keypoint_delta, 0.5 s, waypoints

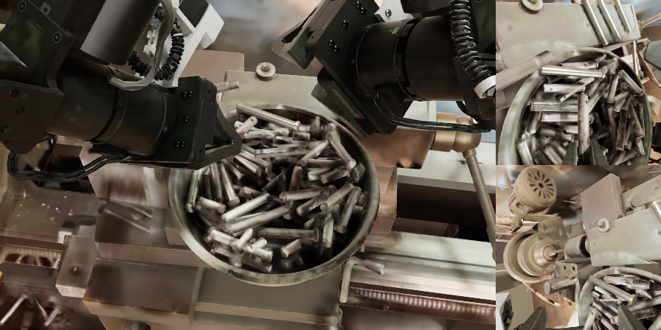R 43 385 366, -54 63 56, 63 74 -23, 55. L -28 429 317, 62 73 28, 77 -51 -39, 10. Camera 683, -1 83 56, 100 2 0

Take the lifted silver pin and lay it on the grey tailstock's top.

R484496494493484503492496502 L499491502525440540548441524
